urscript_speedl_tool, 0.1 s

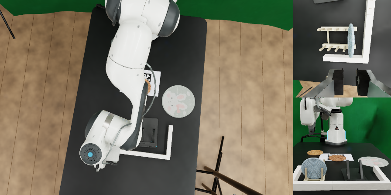R -175 1021 -19, 1 99 11, -14 11 -98, 13. Camera 1242, 0 99 17, 100 0 0

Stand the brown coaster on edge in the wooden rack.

speedl(in_tool([0.062, -0.016, 0.044, -0.05, 0.08, -0.30]), a=5)
rq_move(215)
